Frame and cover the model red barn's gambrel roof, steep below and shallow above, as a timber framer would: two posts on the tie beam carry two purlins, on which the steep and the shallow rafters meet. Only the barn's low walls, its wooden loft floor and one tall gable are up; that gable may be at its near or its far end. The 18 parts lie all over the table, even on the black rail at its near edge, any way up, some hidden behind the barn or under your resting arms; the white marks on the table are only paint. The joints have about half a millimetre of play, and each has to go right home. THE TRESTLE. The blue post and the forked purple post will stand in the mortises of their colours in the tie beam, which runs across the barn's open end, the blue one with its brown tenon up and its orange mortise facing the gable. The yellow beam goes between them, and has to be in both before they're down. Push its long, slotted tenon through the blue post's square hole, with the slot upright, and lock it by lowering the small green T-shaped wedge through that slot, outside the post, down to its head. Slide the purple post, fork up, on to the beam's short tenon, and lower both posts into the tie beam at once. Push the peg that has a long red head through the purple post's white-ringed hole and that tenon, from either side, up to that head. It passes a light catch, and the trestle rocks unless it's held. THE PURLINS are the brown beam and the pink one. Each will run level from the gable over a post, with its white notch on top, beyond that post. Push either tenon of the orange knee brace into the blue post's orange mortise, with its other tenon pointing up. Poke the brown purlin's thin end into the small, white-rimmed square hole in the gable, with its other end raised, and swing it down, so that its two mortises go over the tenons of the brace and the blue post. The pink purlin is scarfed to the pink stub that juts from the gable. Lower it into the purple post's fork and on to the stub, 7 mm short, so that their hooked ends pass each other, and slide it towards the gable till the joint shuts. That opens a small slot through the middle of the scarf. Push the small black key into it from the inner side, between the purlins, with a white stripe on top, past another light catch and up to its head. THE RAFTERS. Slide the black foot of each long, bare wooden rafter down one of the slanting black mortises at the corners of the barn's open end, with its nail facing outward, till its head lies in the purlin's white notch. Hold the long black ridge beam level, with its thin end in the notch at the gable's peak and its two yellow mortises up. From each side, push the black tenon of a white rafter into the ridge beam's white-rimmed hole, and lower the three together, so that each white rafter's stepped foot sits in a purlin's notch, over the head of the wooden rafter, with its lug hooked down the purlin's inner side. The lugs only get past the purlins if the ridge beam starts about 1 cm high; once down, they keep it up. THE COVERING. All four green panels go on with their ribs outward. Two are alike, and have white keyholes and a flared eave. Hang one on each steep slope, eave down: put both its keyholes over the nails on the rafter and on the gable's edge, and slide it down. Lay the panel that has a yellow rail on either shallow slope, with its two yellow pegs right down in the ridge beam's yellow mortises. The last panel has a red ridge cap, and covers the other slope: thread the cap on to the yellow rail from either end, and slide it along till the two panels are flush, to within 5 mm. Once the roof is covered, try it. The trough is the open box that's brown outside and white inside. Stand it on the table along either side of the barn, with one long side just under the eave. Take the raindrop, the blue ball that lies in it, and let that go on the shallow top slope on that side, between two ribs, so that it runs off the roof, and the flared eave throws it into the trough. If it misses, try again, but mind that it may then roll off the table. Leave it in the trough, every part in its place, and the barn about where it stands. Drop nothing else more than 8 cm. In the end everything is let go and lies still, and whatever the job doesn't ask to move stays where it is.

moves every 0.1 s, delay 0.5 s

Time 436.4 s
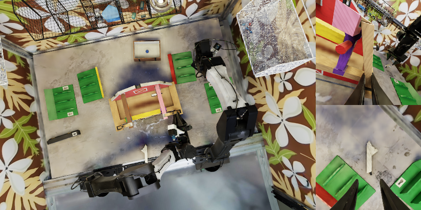C585 R558704323522593531582500442044 L521695258472501596584451525013

L501502501
L501502501
L501502501
L500502501
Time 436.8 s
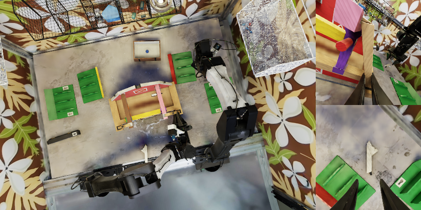C585 R558704323522593531582500442044 L521696258472501596583450524013

hold
hold
L500501500500501500514
L500501500500501500513
